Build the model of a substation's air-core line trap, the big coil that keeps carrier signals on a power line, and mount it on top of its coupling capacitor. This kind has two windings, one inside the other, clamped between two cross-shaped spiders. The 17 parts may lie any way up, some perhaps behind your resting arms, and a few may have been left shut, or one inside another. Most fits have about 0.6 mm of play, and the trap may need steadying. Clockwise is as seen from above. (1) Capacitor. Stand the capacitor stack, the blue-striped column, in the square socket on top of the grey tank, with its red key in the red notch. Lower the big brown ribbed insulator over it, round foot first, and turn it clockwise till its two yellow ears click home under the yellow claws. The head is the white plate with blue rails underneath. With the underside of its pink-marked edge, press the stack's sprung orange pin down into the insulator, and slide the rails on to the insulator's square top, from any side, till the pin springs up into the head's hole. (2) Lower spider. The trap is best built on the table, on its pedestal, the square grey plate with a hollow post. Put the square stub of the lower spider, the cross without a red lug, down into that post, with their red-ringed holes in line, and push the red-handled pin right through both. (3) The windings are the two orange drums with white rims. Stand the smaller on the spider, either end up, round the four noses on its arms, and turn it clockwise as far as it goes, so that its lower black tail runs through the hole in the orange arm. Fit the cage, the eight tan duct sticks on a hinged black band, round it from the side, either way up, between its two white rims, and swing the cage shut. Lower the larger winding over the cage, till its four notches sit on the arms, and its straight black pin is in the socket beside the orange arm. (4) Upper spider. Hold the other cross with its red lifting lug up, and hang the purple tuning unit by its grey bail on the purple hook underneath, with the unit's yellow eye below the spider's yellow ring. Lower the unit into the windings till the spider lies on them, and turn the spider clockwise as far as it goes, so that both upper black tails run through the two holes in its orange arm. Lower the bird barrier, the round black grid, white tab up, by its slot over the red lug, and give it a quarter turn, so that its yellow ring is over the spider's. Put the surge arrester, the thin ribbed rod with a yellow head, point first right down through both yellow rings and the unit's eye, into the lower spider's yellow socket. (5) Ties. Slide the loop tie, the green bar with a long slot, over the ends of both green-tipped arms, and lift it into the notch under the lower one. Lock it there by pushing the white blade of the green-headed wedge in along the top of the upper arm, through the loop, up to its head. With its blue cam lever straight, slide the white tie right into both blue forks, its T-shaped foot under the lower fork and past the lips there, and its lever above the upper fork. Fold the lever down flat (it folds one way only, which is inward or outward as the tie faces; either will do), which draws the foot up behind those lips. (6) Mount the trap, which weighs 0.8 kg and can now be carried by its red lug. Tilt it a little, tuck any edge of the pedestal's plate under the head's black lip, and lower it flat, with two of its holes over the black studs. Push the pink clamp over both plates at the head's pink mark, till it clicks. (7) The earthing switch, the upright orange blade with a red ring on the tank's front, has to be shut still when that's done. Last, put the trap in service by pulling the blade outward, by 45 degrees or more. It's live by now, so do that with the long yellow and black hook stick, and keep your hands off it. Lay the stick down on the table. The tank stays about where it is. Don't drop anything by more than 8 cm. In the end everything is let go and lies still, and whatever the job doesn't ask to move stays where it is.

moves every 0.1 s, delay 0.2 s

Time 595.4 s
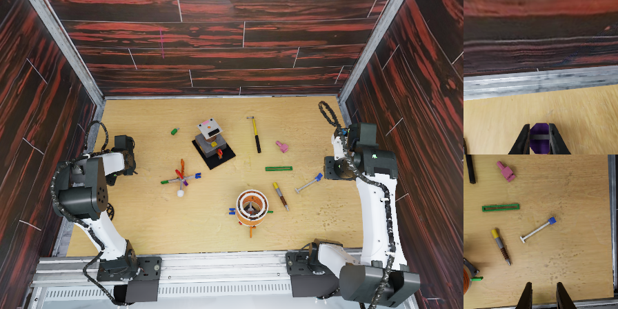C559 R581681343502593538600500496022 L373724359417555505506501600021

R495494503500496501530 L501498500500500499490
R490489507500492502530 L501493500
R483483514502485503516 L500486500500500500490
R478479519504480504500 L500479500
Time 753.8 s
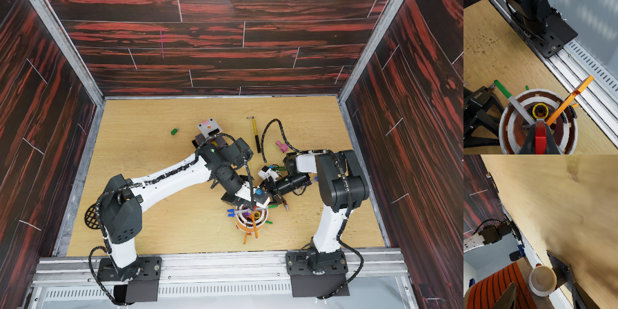C559 R525725334415543469549586486052 L521695317557572460441501419008

R494503502
R494503502
R495502504
R496501503
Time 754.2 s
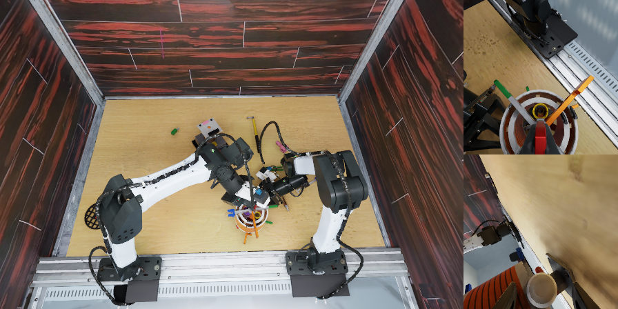C559 R523726333415543469549586486052 L521695317557572460441502419008

R498500503
R499500503
R499500503
R499500503
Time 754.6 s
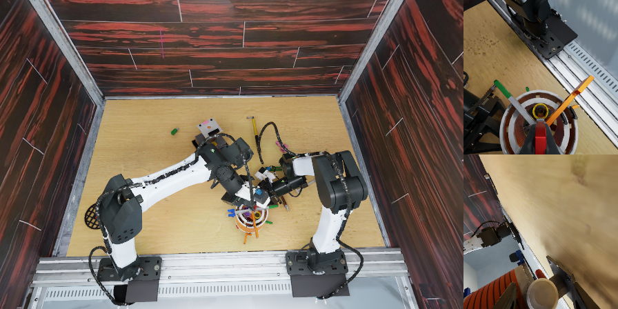C559 R523727333415543470549586486052 L521695317557571459441502420008

R500500503
R500500502
R500500502
R500500502
R500500502
R500500502
R500500502
R500500502
hold
R500500501501499500460
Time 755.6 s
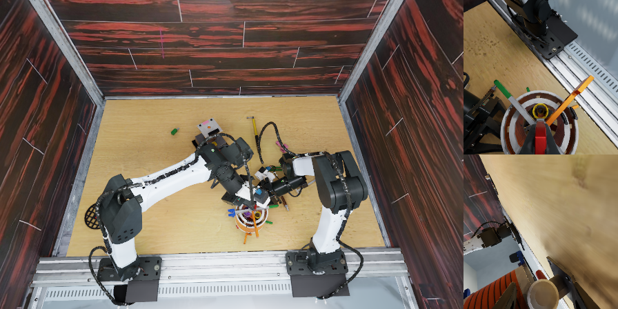C559 R522727333415543470549586486052 L521694317557571460441502420008

R500500501501499500460
R500500501500499500467
R500500501500499500476
R500500501501499500476
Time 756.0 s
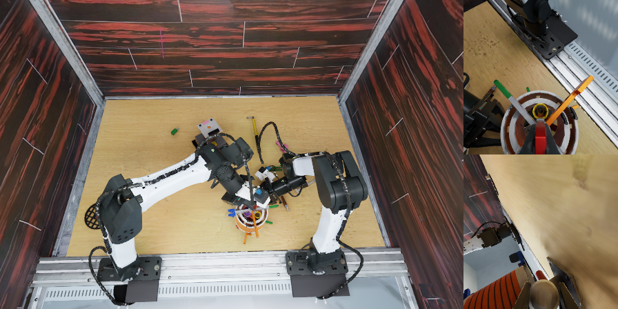C559 R522727334415543470549586486026 L521694317557571460441502420008

R500500501500499500476
hold
hold
hold
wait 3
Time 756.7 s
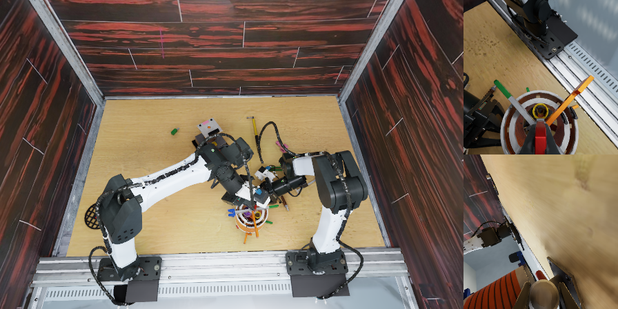C559 R522726334415543470548587488026 L521694317557571460441502420008

hold
R500501498
hold
hold
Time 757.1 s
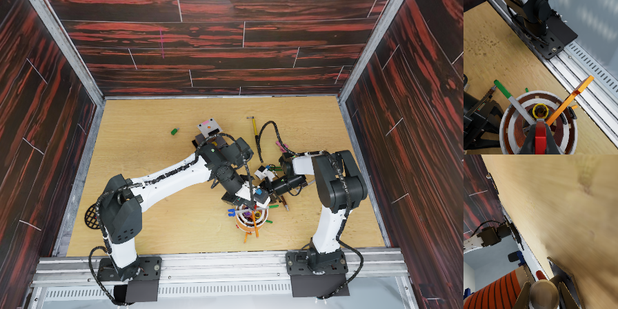C559 R522726334415543470548587488026 L521695317557571460441502420008

hold
L500500501
L500499501500499501493
L500499501501498501493
L500500501
L499501501500497501493
L499501502500497502493
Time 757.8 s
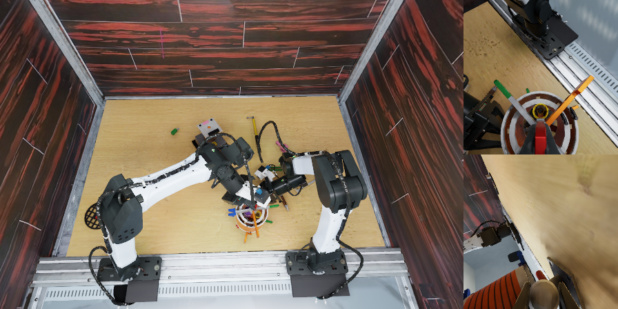C559 R522726334415543470548587488026 L522694317557571460440503420008

L498501502500497502493
L497501502500497502493
L498501502500497502493
L498501502501497502493
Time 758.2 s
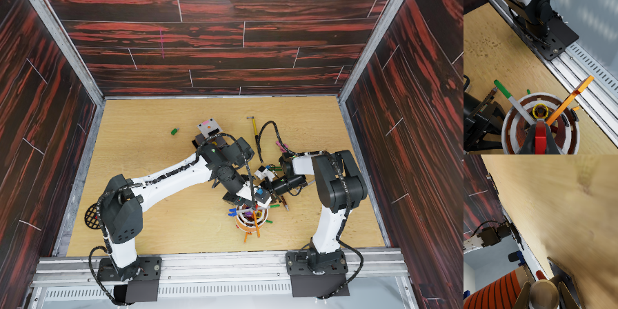C559 R522726334415543470548587488026 L522694317558571460441503419008

L497501501501498502493
L497501501501498502493
L497501501501498502493
L497502502501498502493
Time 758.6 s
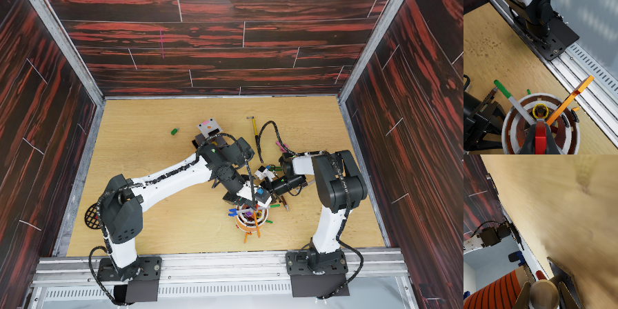C559 R522727334415543470549586487026 L522694317558571460441502419008

L497501502501498502493
L497501502501498502493
L497502502501498502493
L497501502501498502493
L497501502501498502493
L497502502501498502493
L497502502501498502493
L497501502501498502493
L497501502501498502493
L497501502501498502493
L497502502501498502493
L497502502501498502493
L497502502501498502493
L497502502501498502493
L497502502501498502493
L497501501
L497501501
L497501501
L498500500
L498500500
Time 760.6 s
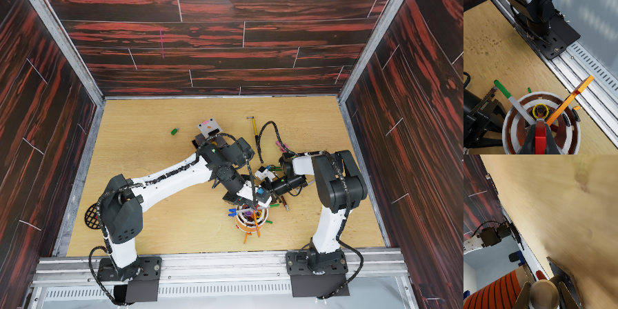C559 R522727334415543470549586487026 L522695317558572461442502419008

L498501500
L497503499
L497504499
L497505499
L497505499
L498504499
L497505499
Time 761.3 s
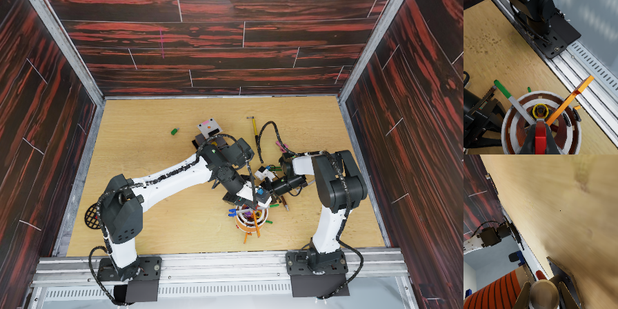C559 R522727334415543470549586487026 L522695317558572461442502418008

L497506499
L497506499
L496506499
L496506498
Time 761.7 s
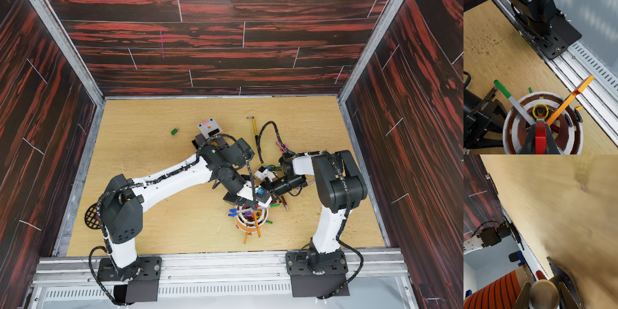C559 R522727334415543470549586487026 L522695317558571461442503418008

L496506498
L496506498
L495506499
L495506499
L495506499
L496506499
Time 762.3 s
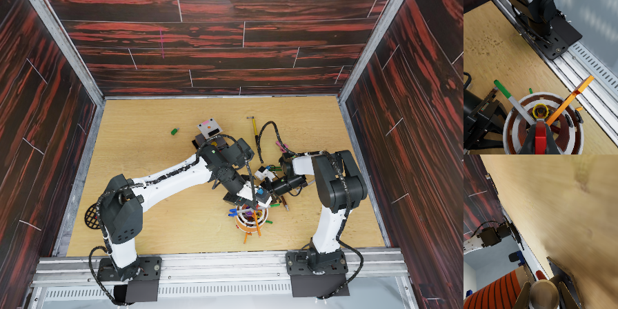C559 R522727334415543470549586487026 L523695317559571461442503418008

L496506499
L495506499
L495506499
L495506499
L495506499
L496506499
L496506499
L496506499499499503493
